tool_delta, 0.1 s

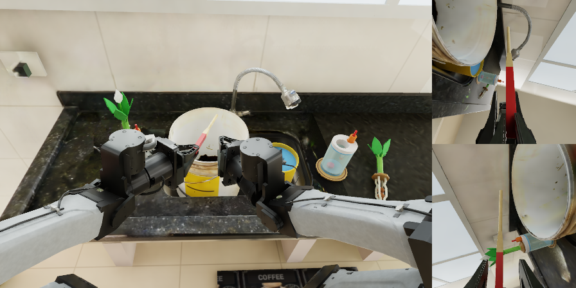R 33 463 450, -38 24 89, -3 96 -28, 36. L -35 445 417, 66 22 72, 3 -96 27, 10. Camera 702, 3 71 70, 100 -4 0

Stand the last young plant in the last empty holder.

R506496490501499500499 L500500500500500500490
